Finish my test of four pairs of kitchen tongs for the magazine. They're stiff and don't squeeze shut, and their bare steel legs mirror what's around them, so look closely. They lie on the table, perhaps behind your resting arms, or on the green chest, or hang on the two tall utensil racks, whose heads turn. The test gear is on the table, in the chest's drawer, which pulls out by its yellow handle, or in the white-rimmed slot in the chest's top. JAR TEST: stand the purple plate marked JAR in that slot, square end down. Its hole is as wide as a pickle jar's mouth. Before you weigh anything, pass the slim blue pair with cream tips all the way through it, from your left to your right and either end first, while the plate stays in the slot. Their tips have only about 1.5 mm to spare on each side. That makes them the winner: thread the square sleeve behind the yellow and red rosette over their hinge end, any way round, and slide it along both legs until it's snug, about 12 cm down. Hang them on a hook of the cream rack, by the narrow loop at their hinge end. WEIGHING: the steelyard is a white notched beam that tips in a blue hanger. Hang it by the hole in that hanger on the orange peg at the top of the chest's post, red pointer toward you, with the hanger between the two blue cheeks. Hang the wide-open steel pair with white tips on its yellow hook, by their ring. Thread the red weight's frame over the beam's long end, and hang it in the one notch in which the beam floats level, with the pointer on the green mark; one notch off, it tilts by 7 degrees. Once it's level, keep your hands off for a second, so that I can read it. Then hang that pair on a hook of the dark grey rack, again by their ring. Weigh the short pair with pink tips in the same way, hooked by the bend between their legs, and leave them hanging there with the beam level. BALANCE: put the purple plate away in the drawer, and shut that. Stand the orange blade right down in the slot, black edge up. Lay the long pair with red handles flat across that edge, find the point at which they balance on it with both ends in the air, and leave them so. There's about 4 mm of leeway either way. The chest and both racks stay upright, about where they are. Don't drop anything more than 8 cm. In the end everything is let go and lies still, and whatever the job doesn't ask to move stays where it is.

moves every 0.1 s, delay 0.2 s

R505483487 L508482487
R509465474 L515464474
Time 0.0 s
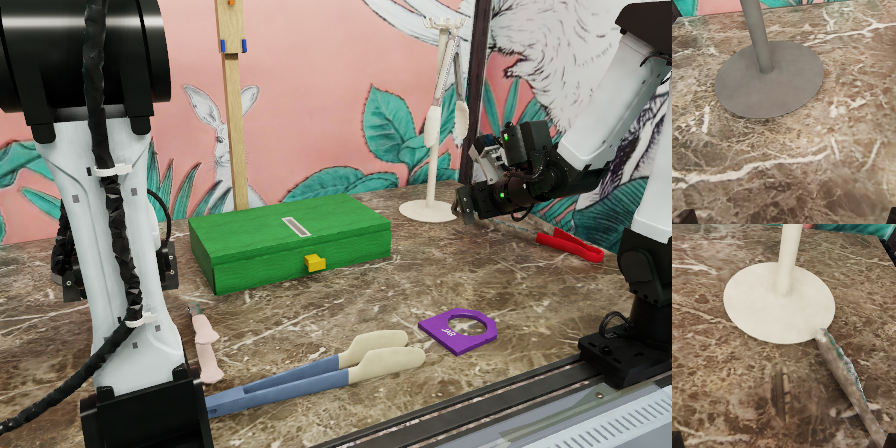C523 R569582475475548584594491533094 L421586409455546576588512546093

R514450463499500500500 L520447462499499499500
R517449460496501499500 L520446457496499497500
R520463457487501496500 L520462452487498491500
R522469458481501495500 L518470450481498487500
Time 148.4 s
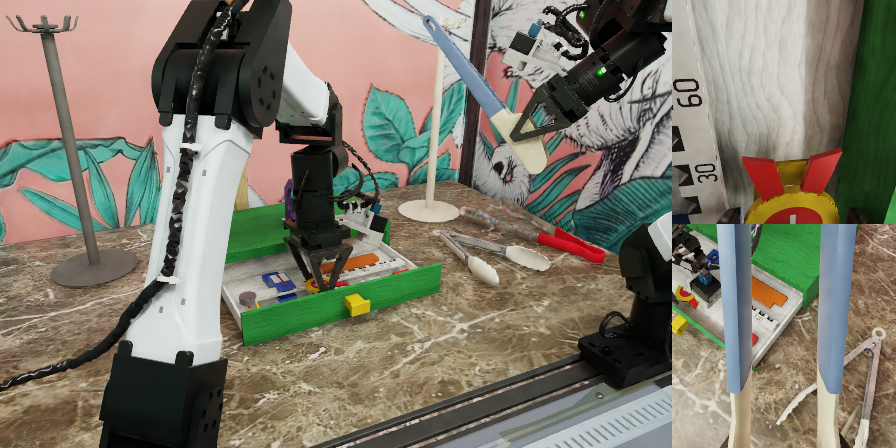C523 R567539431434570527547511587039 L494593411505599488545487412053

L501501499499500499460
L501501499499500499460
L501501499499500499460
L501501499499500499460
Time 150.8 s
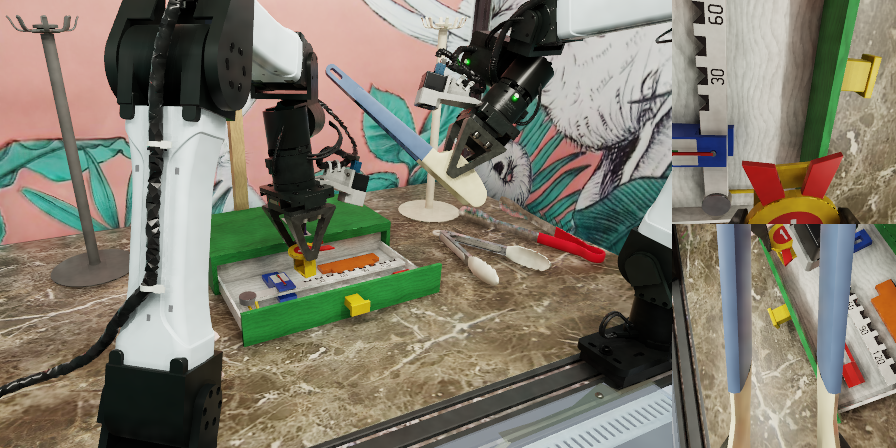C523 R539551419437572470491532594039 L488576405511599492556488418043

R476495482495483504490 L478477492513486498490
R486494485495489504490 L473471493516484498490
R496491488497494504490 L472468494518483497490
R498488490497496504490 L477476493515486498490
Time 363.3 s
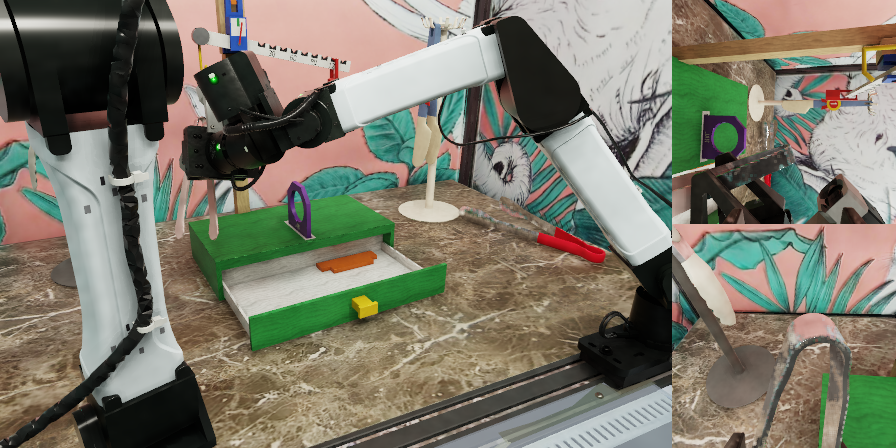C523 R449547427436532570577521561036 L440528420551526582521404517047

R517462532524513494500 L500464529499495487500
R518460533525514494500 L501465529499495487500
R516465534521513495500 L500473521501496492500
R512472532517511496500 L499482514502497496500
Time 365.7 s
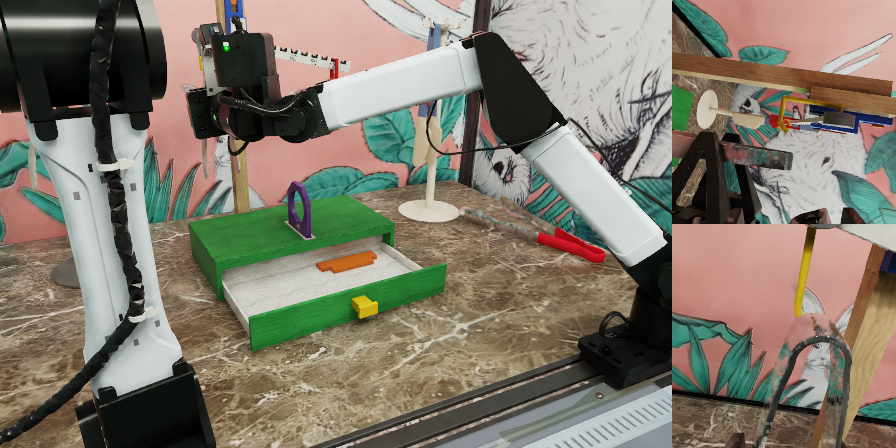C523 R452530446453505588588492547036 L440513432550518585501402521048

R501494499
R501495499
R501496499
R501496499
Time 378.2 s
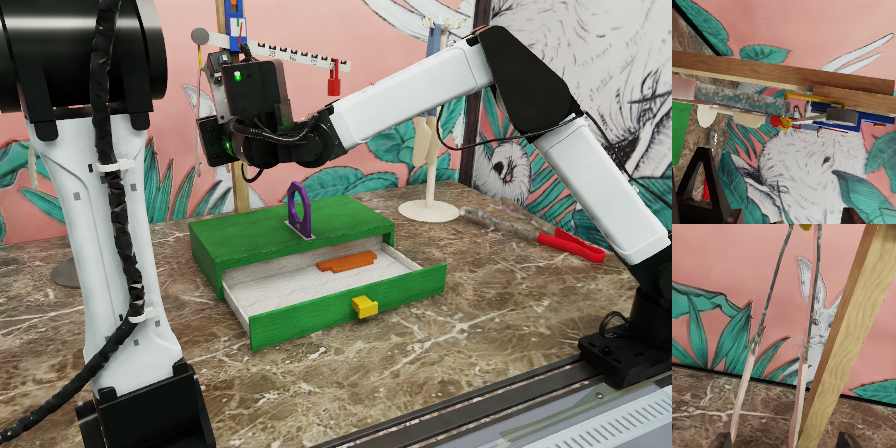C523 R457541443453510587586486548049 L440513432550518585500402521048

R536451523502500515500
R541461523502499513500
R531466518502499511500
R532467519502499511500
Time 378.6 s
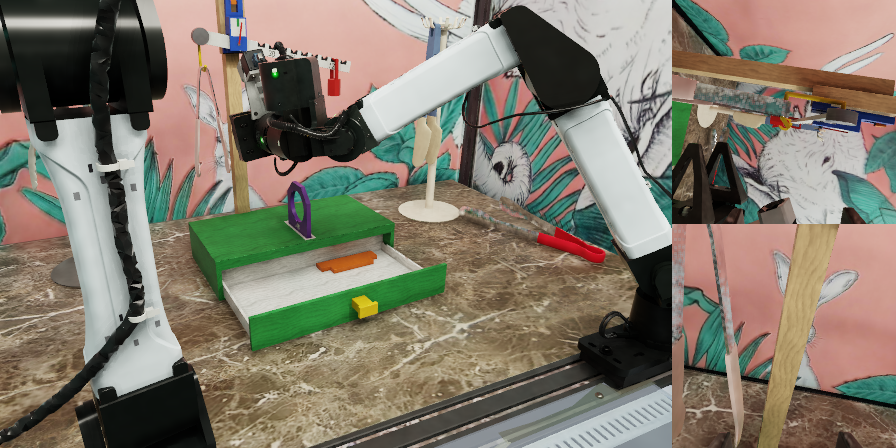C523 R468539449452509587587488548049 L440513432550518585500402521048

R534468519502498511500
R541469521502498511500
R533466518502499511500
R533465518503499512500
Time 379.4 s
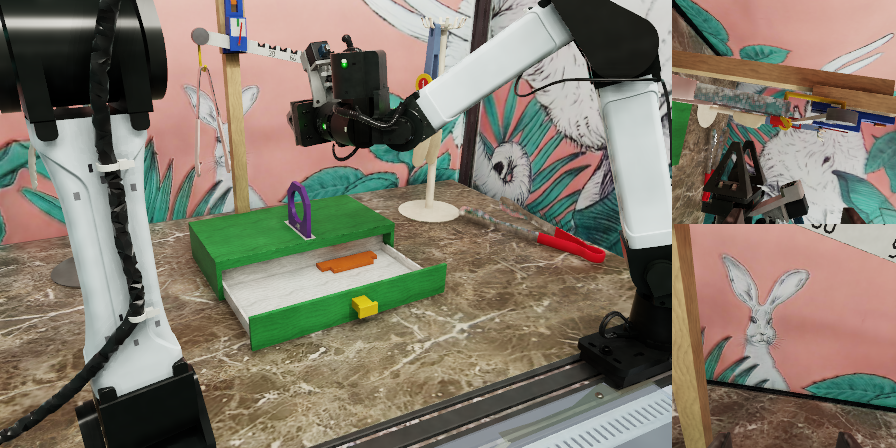C523 R488537461451507587587493549049 L440513432550518585500402521048

R526471511503499509500
R523472509503499509500
R520473508503499509500
R520475507503499508500
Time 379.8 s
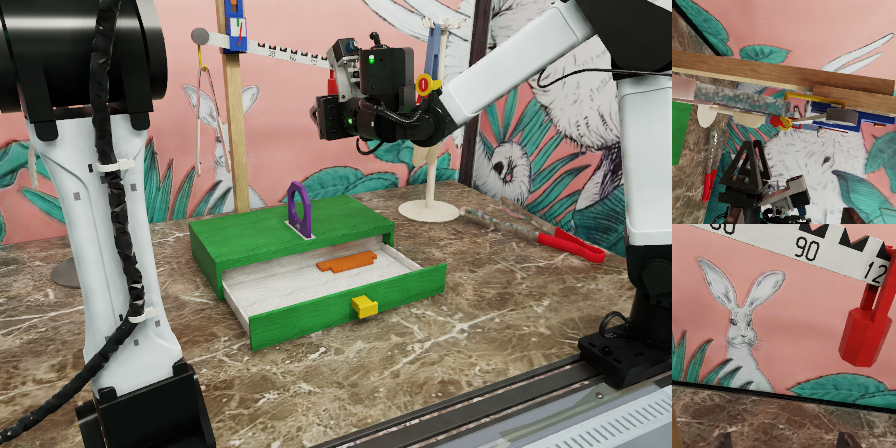C523 R497536466451506587587496549049 L440513432550518585500402521048

R518474506503499508500
R516474505504499508500
R515474505504500508500
R515475505504500507500
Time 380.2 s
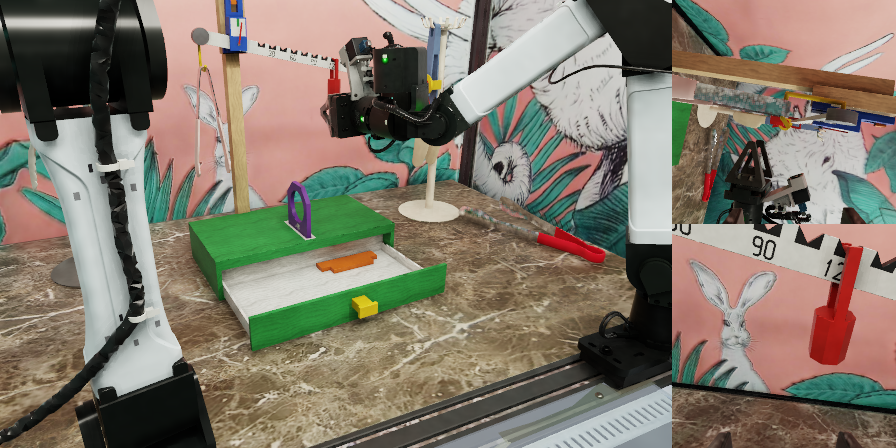C523 R501536468451506587587498550049 L440513432550518585500402521048

R515474505504500507500
R515474504504500507500
R512474503504500507500
R509475502504500507500
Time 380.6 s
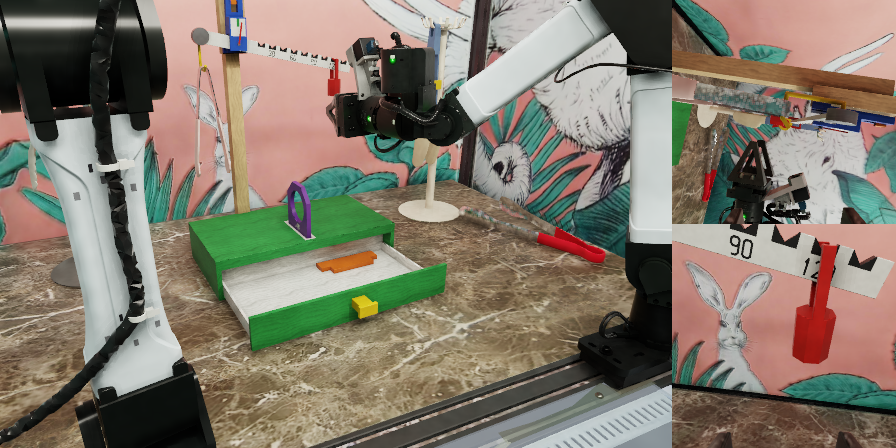C523 R504536469450506587587498550049 L440513432550518585500402521048

R508475501503500506500
R508476501503501506500
R508476501503501506500
R508477502503501506500
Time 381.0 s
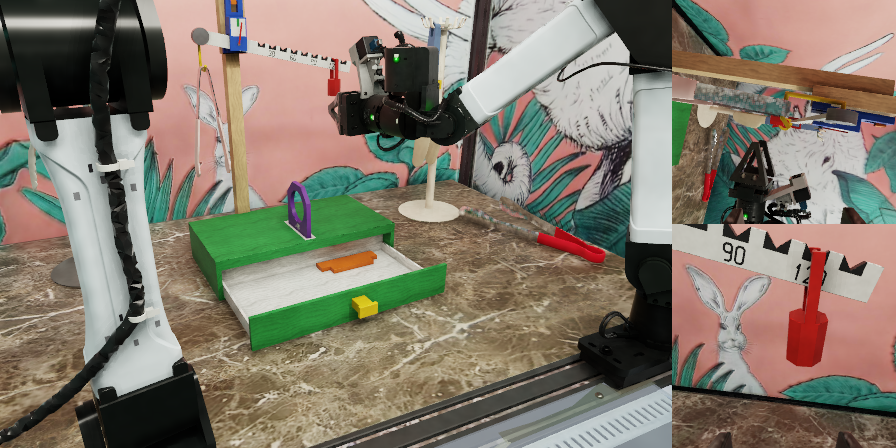C523 R504535469450505586586499551049 L440513432550518585500402521048

R507480502503501505500
R505486502502501504500
R501493500
R500498500
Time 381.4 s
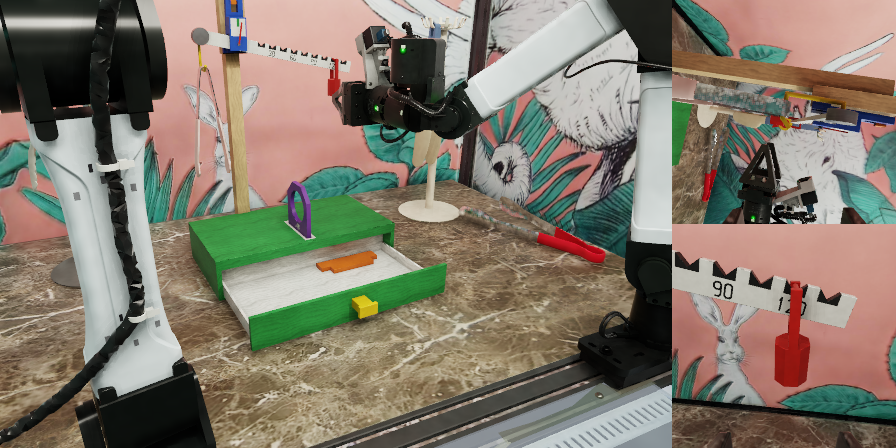C523 R506530470450501587587502550049 L440513432550518585500402521048

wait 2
R499499505500498500500
R498499511500496500500
R493498518500496500500
R487498521500497500500
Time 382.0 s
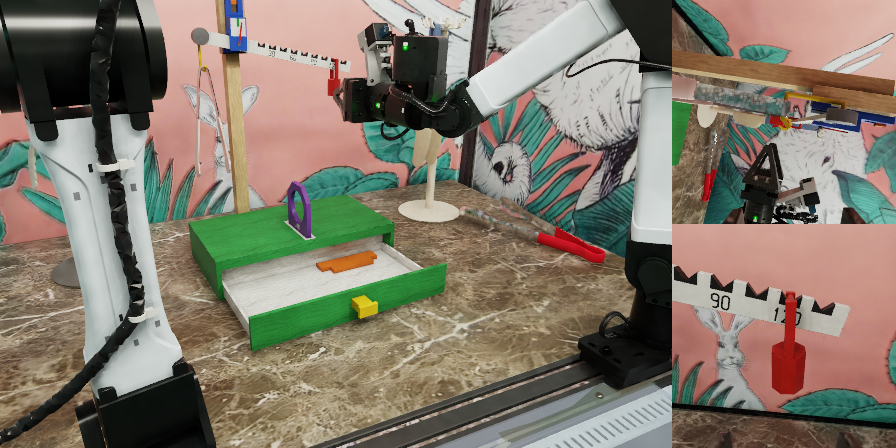C523 R507529471450500586586502550049 L440513432550518585500402521048

R482502520499497499500
R483512514498497497500
R486517513497498496500
R488516512497498496500
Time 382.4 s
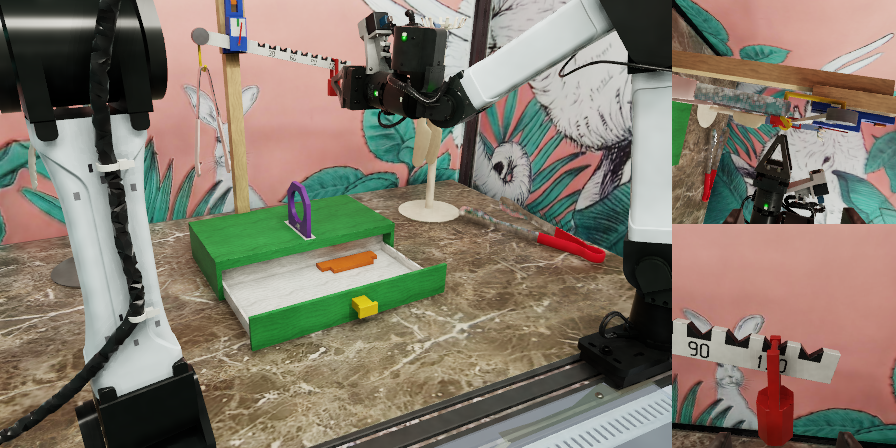C523 R505525476448496586585504552049 L440513432550518585500402521048

R488513513498499496500
R489513512498499497500
R489514512498499496500
R489515511497499496500
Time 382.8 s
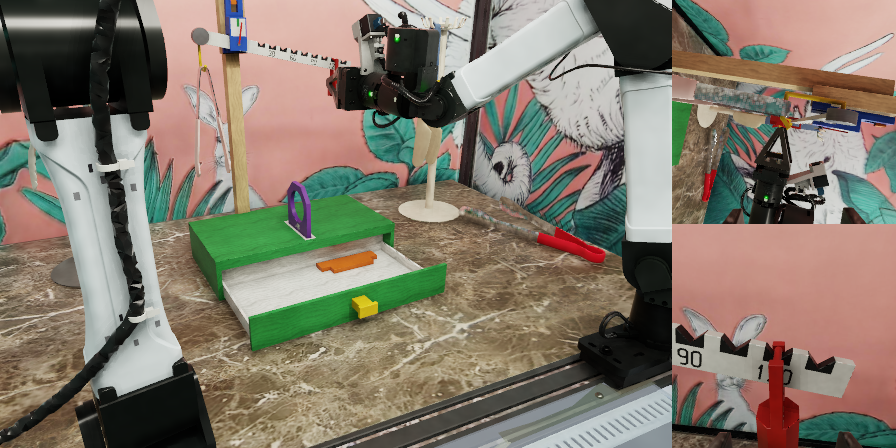C523 R503525479447496585585504553049 L440513432550518585500402521048

R490514512497500496500
R491514509498500496500
R492515507498500496500
R494516505497500496500
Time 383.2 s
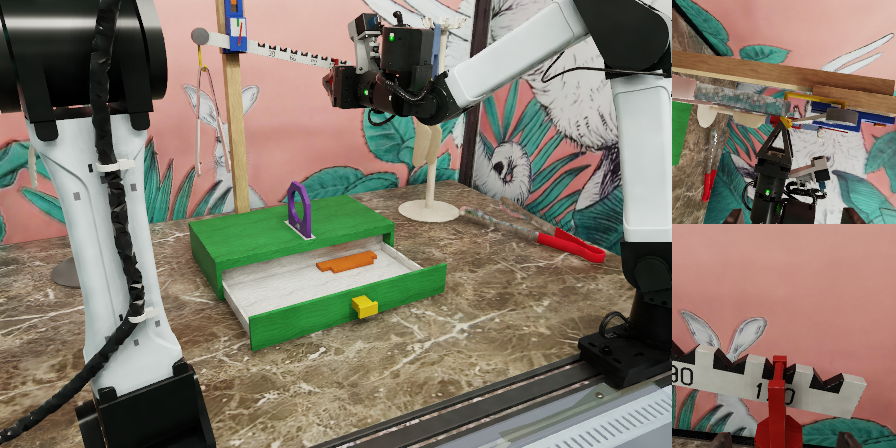C523 R501525482447496585585504553049 L440513432550518585500402521048

R494515505498500496500
R494514505498500497500
R494513505498500497460
R496512504498499497460
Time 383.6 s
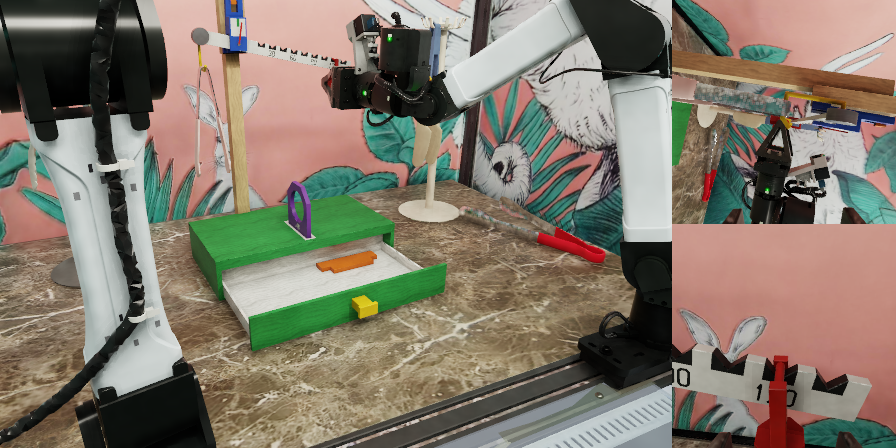C523 R501526482447497585585504553049 L440513432550518585500402521048

R498508502498500497471
R499507501499500498479
R499507500499500498479
R499507500499500498479
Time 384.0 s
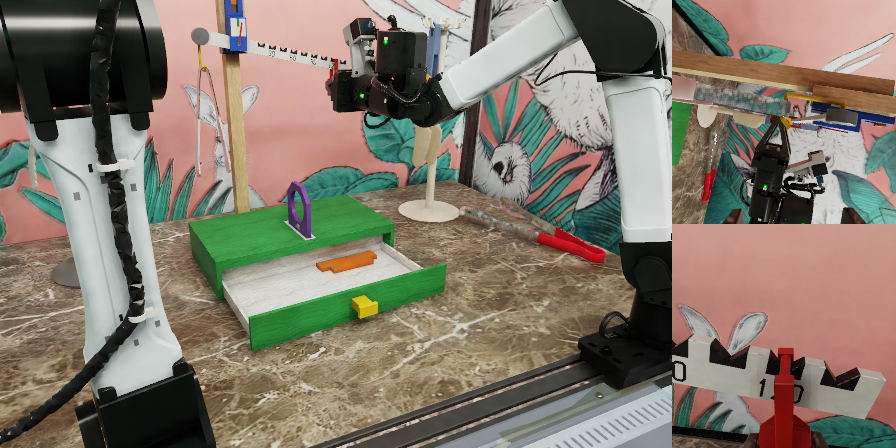C523 R500527483447498585585504553022 L440513432550518585500402521048

R500507500
R499507500
R499506500
R499506500
R500506500
R500506500
R500506500
R500506500
R500506500
R500506500
R500506500
R500506500
R500506500
R500506500
R500506500
R500505500
R500505500
R500505500
R500505500
R500505500
R500505500
R500505500
R500505500
R500504500
R500503500
R501496500501501498490
R502489501502502497490
R503485501502502496490
R503481501502503495490
R503478501503502496490
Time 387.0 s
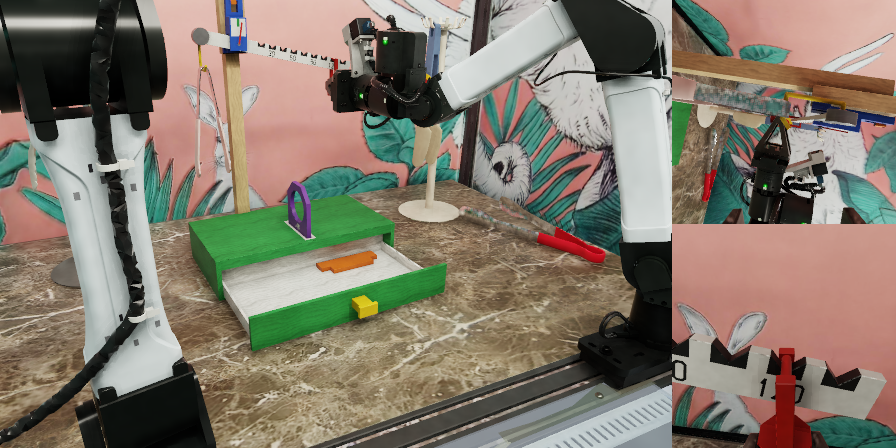C523 R500527483447498585585502553022 L440513432550518585500402521048

R504475500503502496490
R504472499504501498490
R504470498504501498490
R504467497505500499490
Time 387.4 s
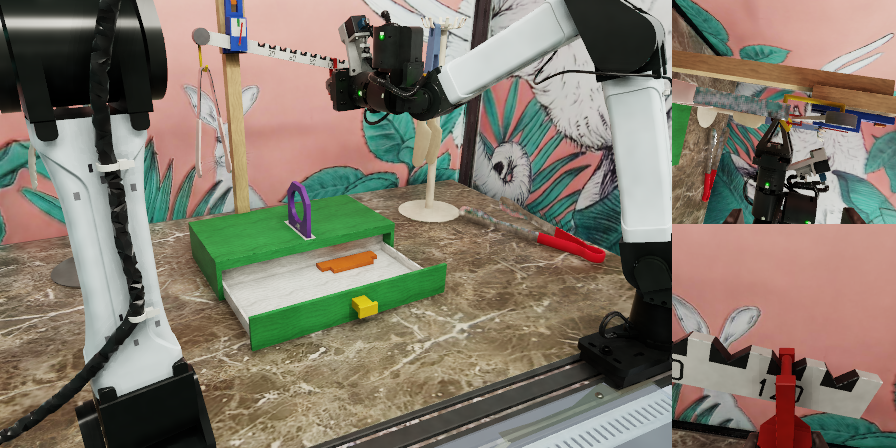C523 R500527484449502586586496551022 L440513432550518585500402521048

R505464497505500500490
R505462497505500501490
R504459497506500502490
R504457497507500502490
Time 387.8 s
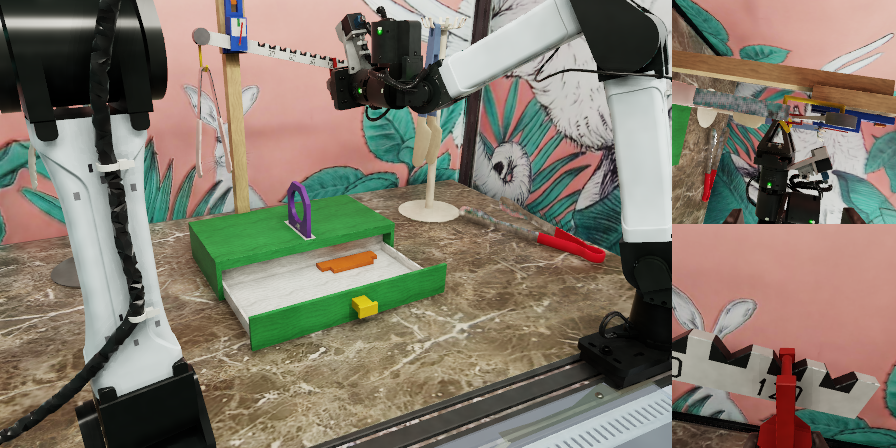C523 R500527485450505587586491550022 L440513432550518585500402521048

R504454497508500503490
R504451496508499504490
R504448495509499504490
R503445495509499505490
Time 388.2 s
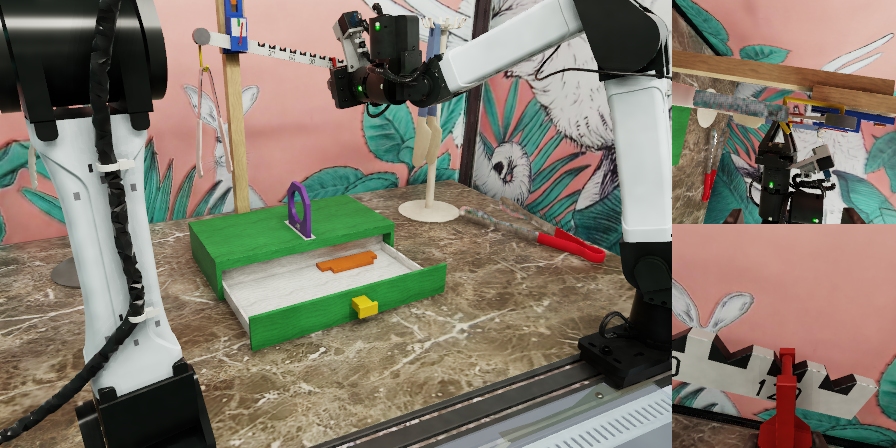C523 R501526485451508587586487549021 L440513432550518585500402521048

R503443494509499506490
R504440494510499507490
R504438494510499508490
R504436494511498509490
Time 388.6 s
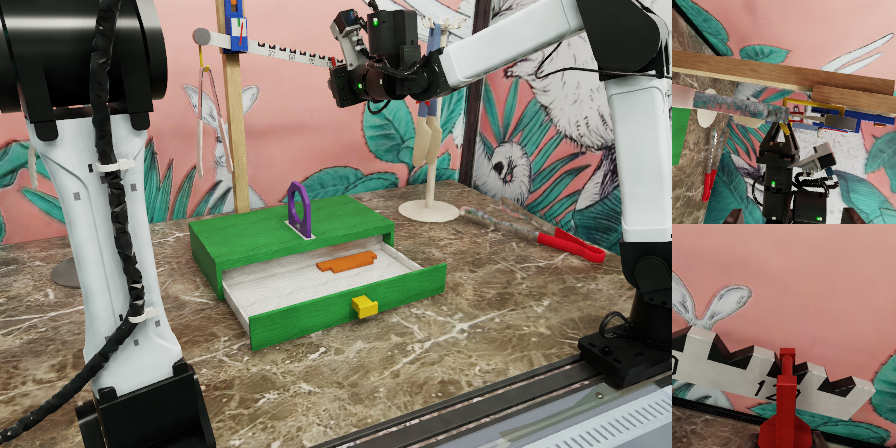C523 R501526486452511587585482549021 L440513432550518585500402521048

R504434494511498509490
R504431493512498510490
R503429492512498511490
R503427492512498513490
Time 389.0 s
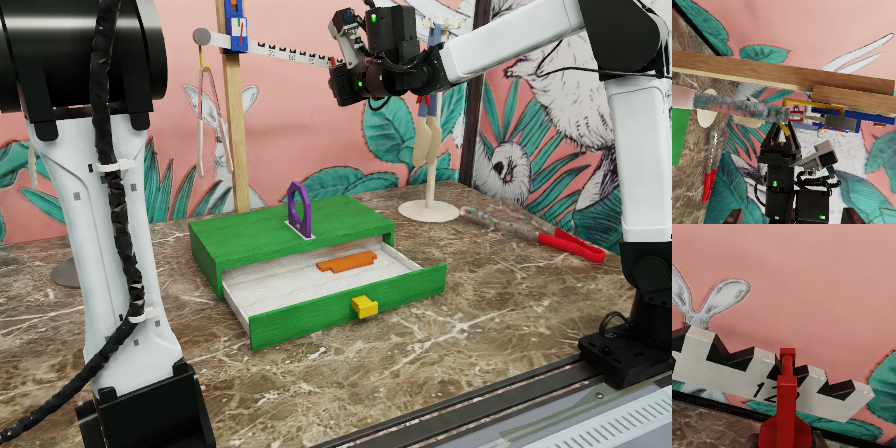C523 R501526486453514587584478549021 L440513432550518585500402521048

R502428491512498514490
R502428491513498515490
R502428491513498515490
R502428491513498516490
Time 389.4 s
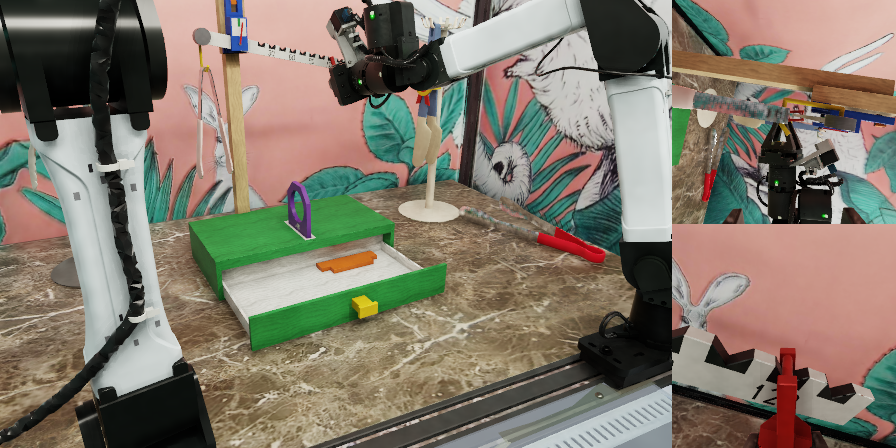C523 R501526486453516587584476549021 L440513432550518585500402521048

R502428491513498516490
R502428491513498516490
R502429491513498516490
R501436490511498514490
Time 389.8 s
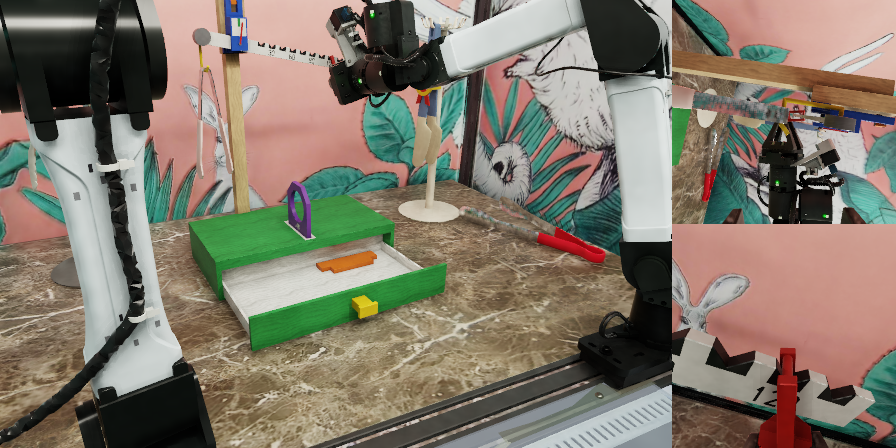C523 R501525486453516587584476549021 L440513432550518585500402521048

R499452492509499511490
R492472492506500508490
R485485490504500506490
R479490488504501506490
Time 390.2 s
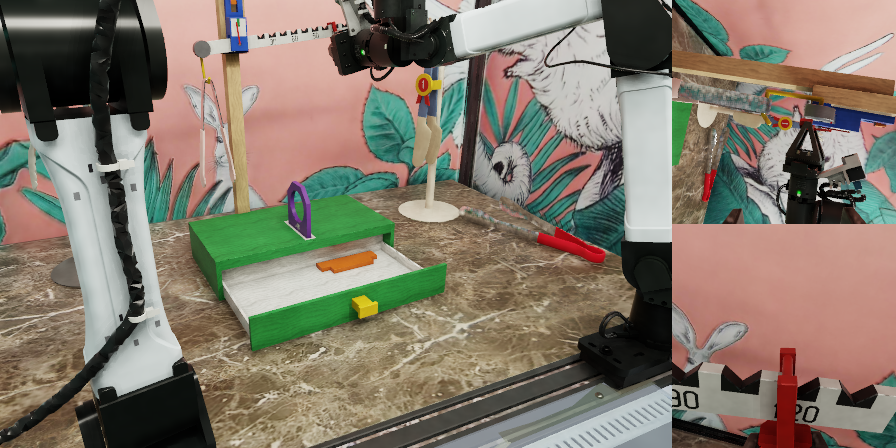C523 R501511484450506587584479550021 L440513432550518585500402521048

R476495489503502506490
R475502491502503505490
R476505493502504504490
R479503494502504505490
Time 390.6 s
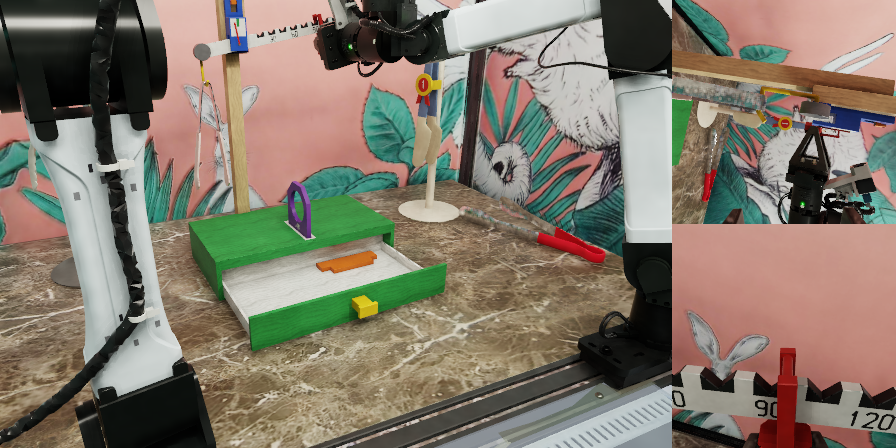C523 R494509478447504585583479552021 L440513432550518585500402521048

R482499496503505506490
R485497498503504506490
R491497501503504506490
R493498502502504506490
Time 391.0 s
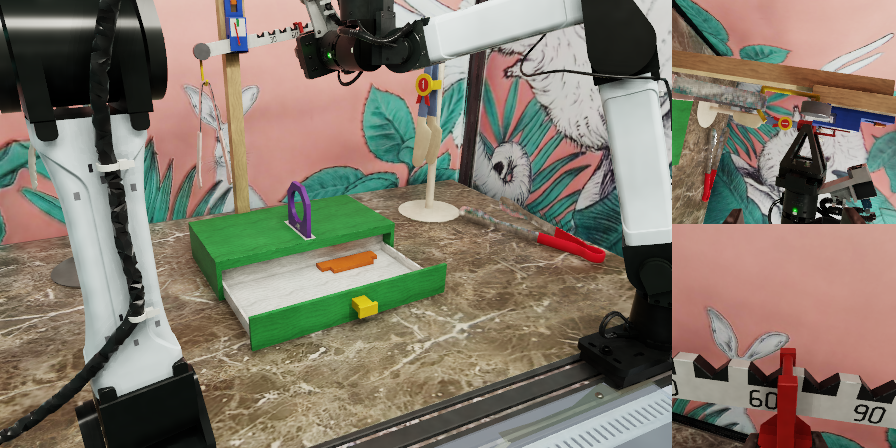C523 R486512473447504585582479552021 L440513432550518585500402521048

R493496502502504506490
R491496501502504506490
R490498500502503506490
R491500500502503505490
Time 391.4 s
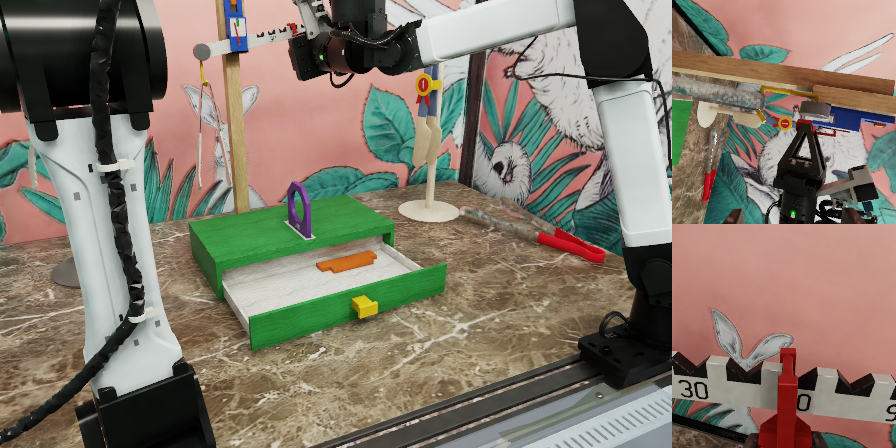C523 R484512472448504585583479551021 L440513432550518585500402521048

R492500501502503505490
R493499502502503505490
R495497503502503506490
R498497504502503506490
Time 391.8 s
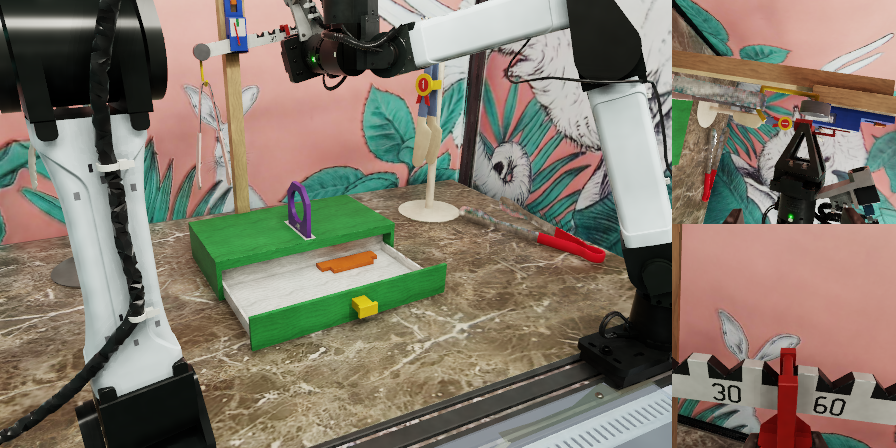C523 R481513470448504585583478552021 L440513432550518585500402521048

R499497505502503506490
R498497505502503506490
R498497505502503506490
R498497504502502505490
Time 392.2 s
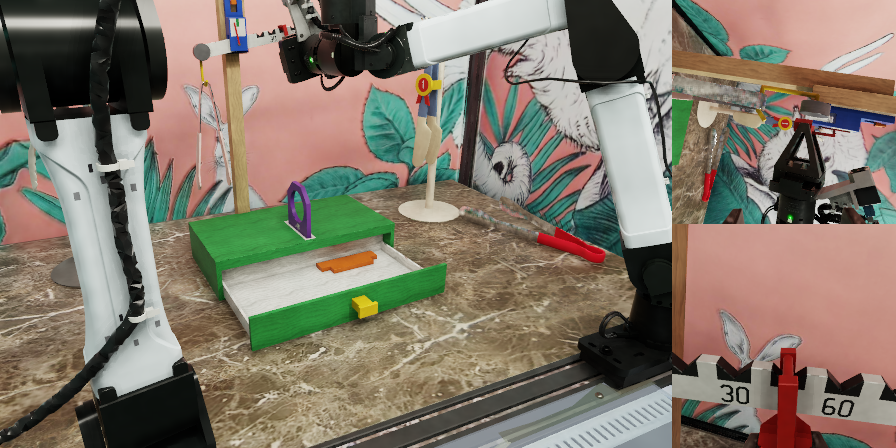C523 R481513470448504586583479551021 L440513432550518585500402521048

R500496503501502504490
R501494501501501503490
R501494500
R500497500
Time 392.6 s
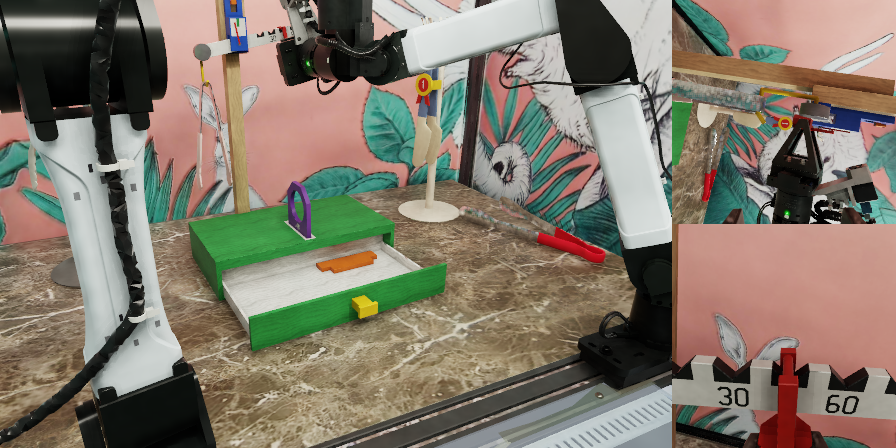C523 R480513471450501587585480549021 L440513432550518585500402521048

hold
hold
R499502500
R499502500
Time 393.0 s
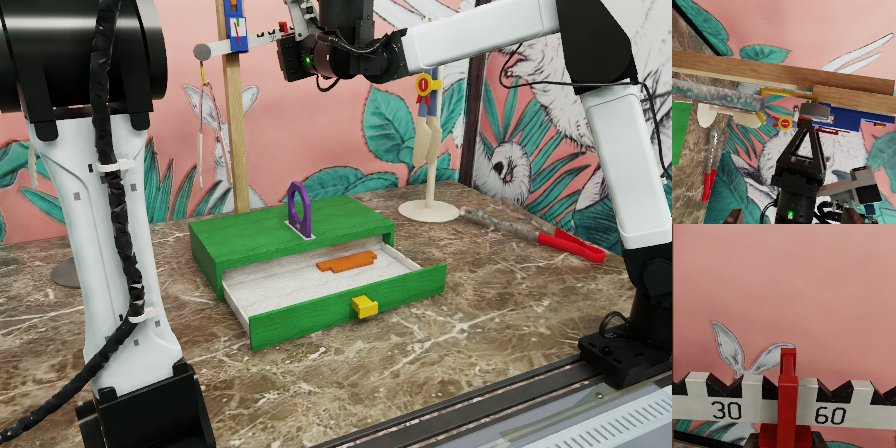C523 R480511472451499587585481548021 L440513432550518585500402521048

R499502500
R500502500
R499503500
R499503500
R500503500
R499503500
R500502500
R500502500
hold
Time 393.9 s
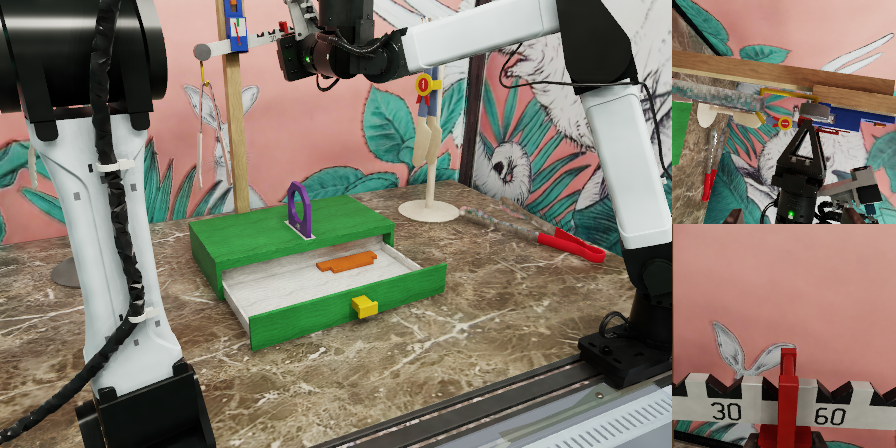C523 R480511472451500587585481548021 L440513432550518585500402521048

hold
R499504501499500502490
R499508501498500504490
R498512501496500507490
R498514501496500508490
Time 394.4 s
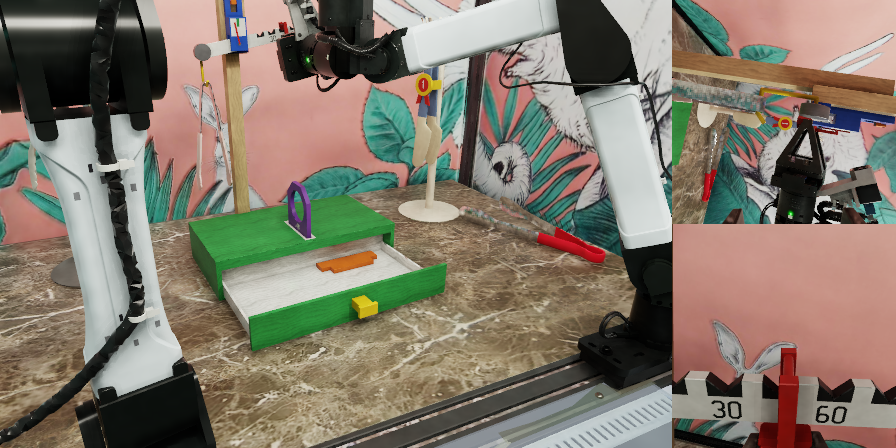C523 R480512472451500587586482549021 L440513432550518585500402521048

R498514501496500508490
R498514500496500508490
R499514500495500508490
R499515499495500509490
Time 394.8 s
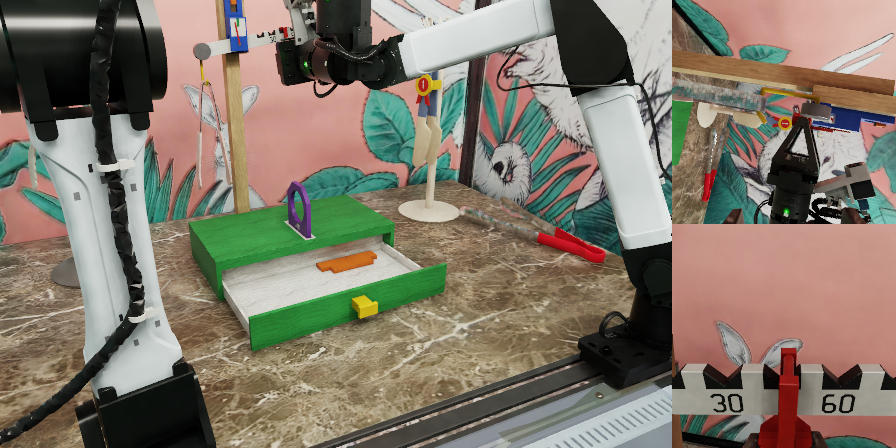C523 R480514472451500587586490549021 L440513432550518585500402521048

R498516499495500509490
R499515500496500506490
R500512500497500503490
R501510500
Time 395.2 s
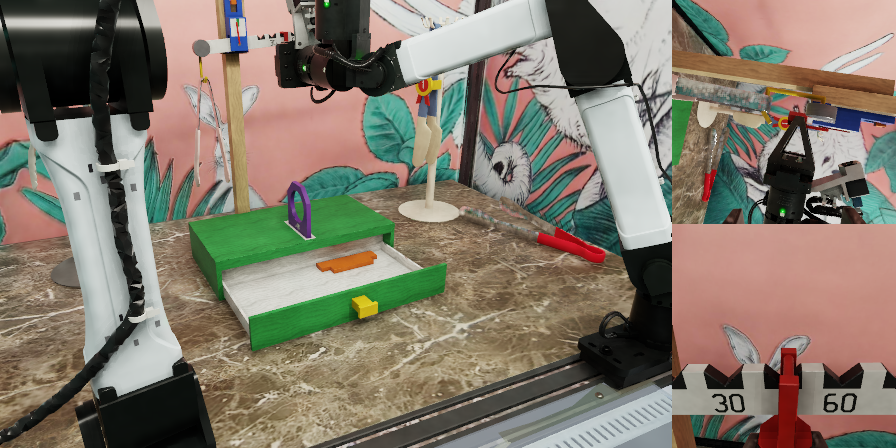C523 R479516472450499587587500550021 L440513432550518585500402521048

R501509500
R501509500
R501509500
R501507500
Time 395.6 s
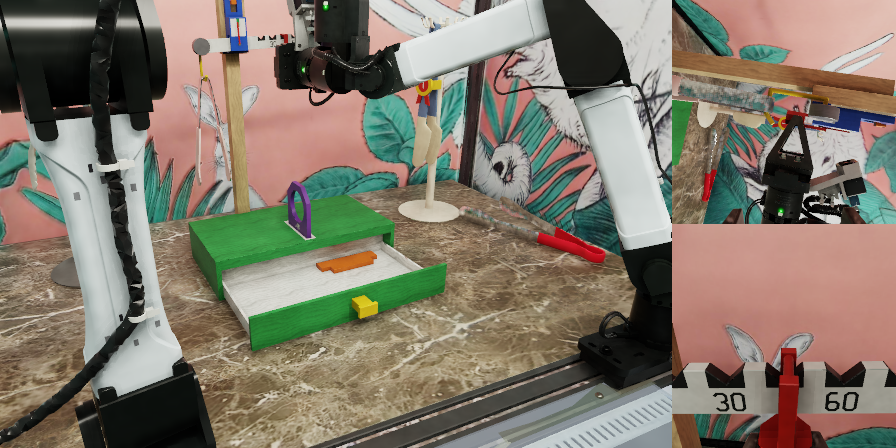C523 R479517471450499587587502550021 L440513432550518585500402521048

R501504500
R501502501
hold
hold
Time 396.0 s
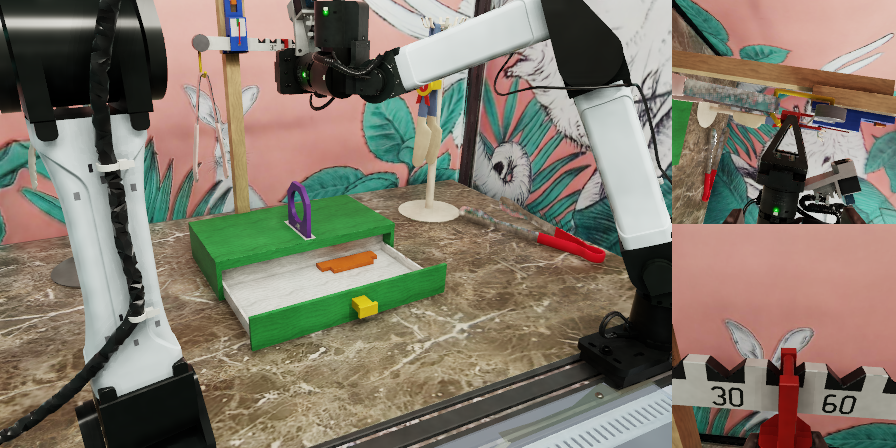C523 R479518471450500587587502550021 L440513432550518585500402521048

R500500500500500500528
R500500500500500500528
R506500489500500500522
R511501481
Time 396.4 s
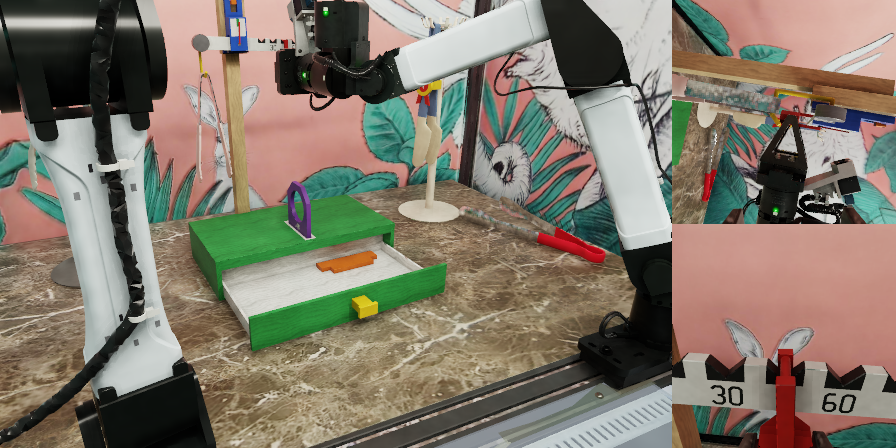C523 R479518471450500587587502550036 L440513432550518585500402521048

R514498475
R513481479502500503500
R514468482503500507500
R515467486503501507500
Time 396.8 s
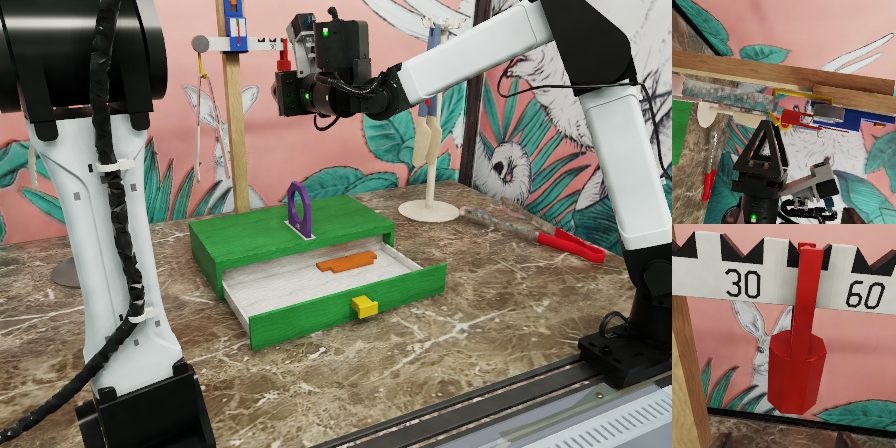C523 R480527467450506586586498551048 L440513432550518585500402521048

R515474485502501505500
R512479486502501504500
R511481487502500504500
R511481488502500504500
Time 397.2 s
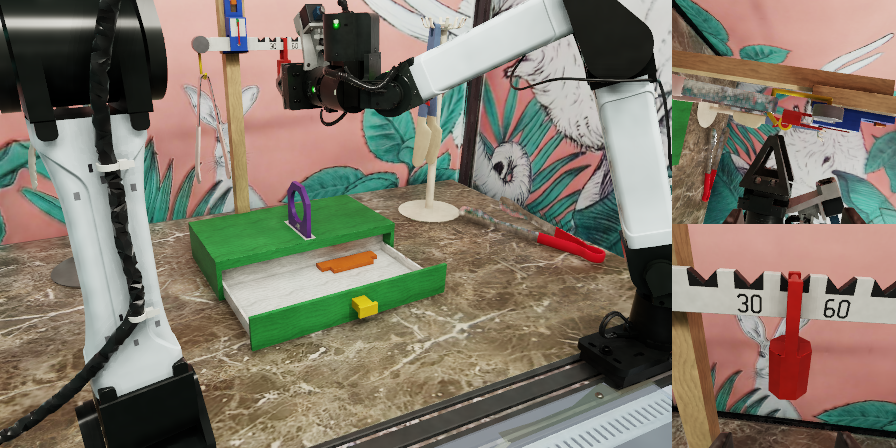C523 R483524463450503586586500550048 L440513432550518585500402521048

R511480489502500504500
R510478488502501504500
R509478490502500504500
R508479493502500503500
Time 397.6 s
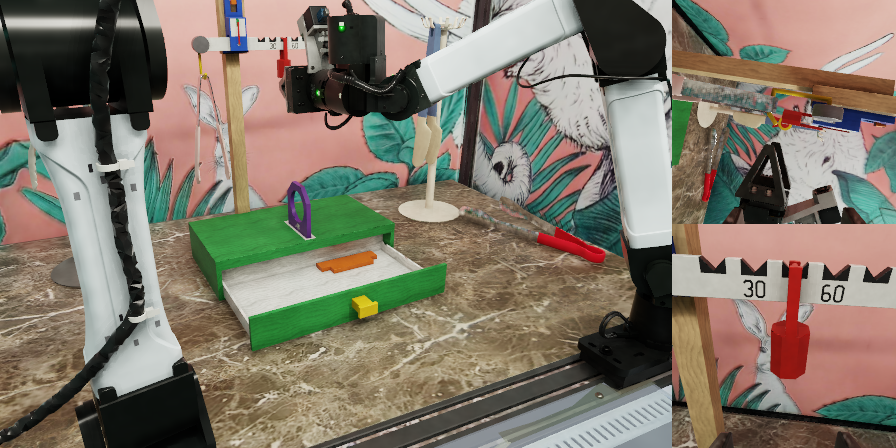C523 R484524460450503586586500550048 L440513432550518585500402521048

R507481496501500503500
R507481497501501503500
R506482497501501503500
R506482497501500503500
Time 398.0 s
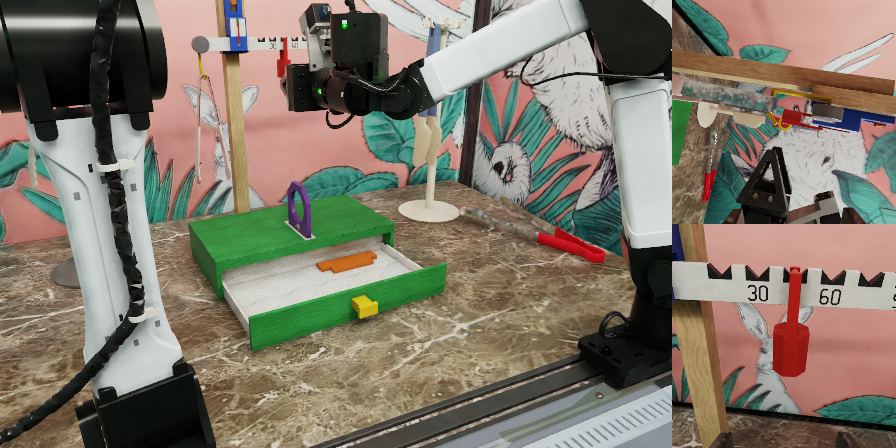C523 R485523459450503586586500550048 L440513432550518585500402521048

R505483496
R503489497
R500496498
R498503500
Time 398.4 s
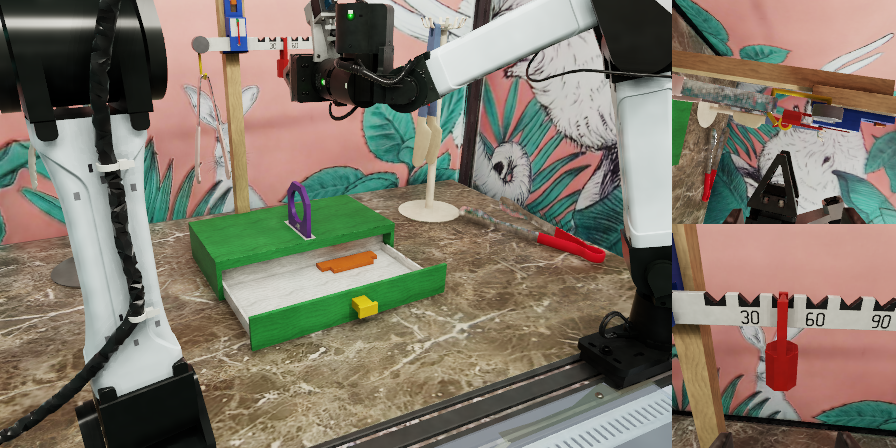C523 R487519458450500587587503550048 L440513432550518585500402521048

R498504500
R498503501
R498502500
R498501500
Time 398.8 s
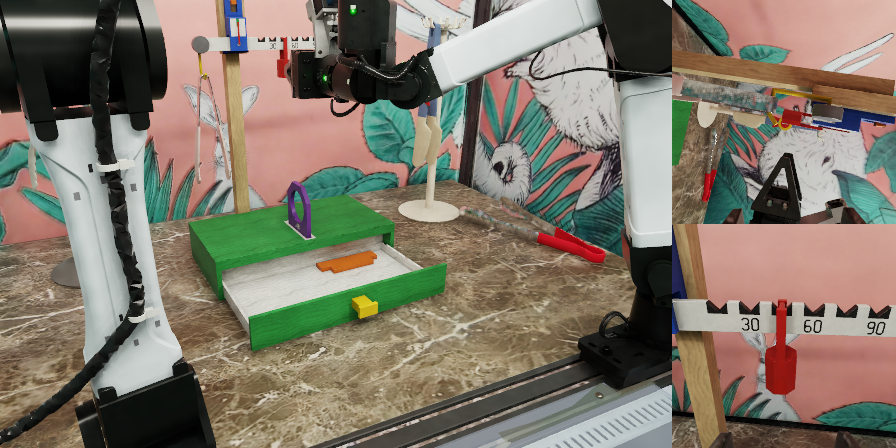C523 R487518458450500587587502550048 L440513432550518585500402521048

R498501500
R498501500
hold
R498501500
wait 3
R499502501
R499503501
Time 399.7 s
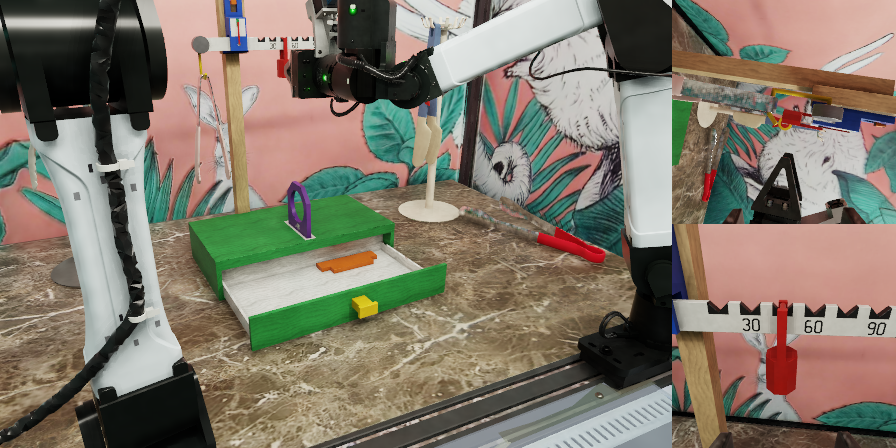C523 R487518458450500587587503550048 L440513432550518585501402521048

R499502501
hold
hold
hold
hold
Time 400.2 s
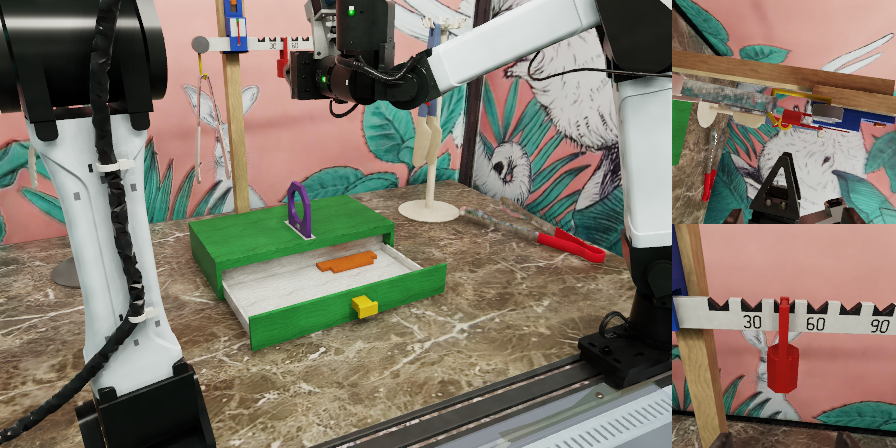C523 R486519458450500587587502550048 L440513432550518585501402521048

hold
hold
hold
hold
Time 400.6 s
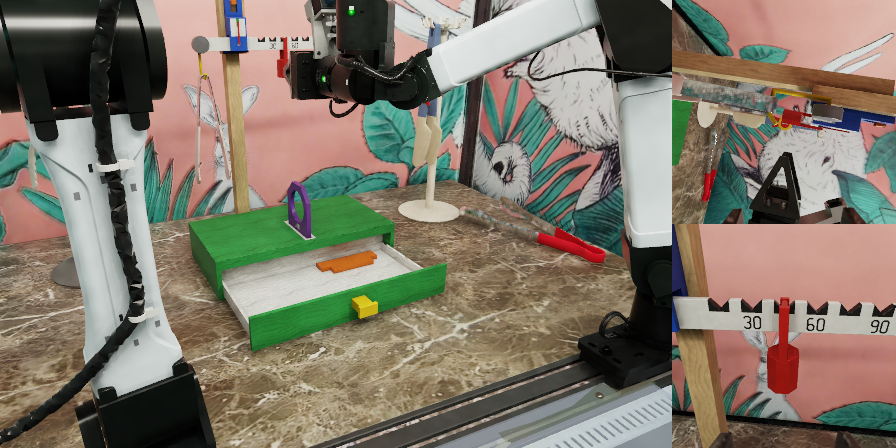C523 R486519458450500587587502550048 L440513432550518585501402521048

hold
hold
hold
hold
